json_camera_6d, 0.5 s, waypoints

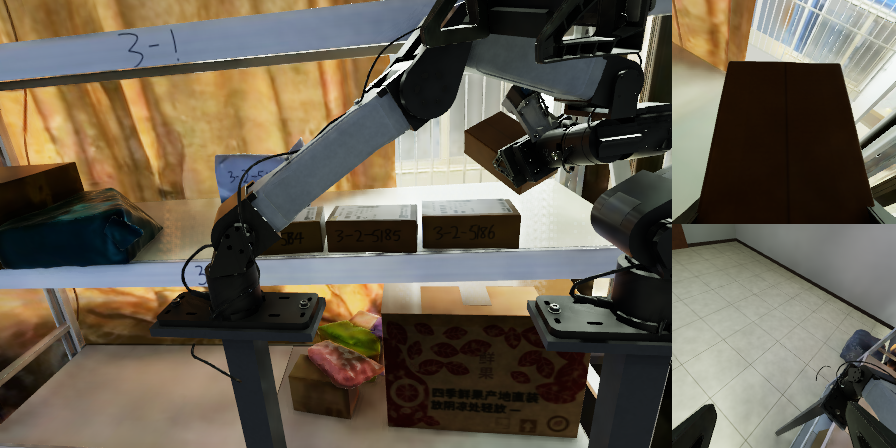R 100 -127 271, -76 60 -23, -55 -43 72, 92. L 318 -123 704, -17 -9 98, 86 -50 10, 79. Camera 278, -9 -93 -34
{"right": {"position": [0.100, -0.127, 0.271], "rotation": [-0.337, -0.674, -0.657, -0.550, -0.426, 0.718], "gripper": 0.092}, "left": {"position": [0.318, -0.123, 0.704], "rotation": [-0.483, -0.861, -0.158, 0.860, -0.501, 0.101], "gripper": 0.079}}

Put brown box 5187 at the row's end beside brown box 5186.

{"right": {"position": [0.100, -0.127, 0.271], "rotation": [-0.336, -0.675, -0.657, -0.550, -0.426, 0.719], "gripper": 0.092}, "left": {"position": [0.292, -0.129, 0.630], "rotation": [-0.813, -0.547, 0.201, 0.547, -0.835, -0.059], "gripper": 0.073}}
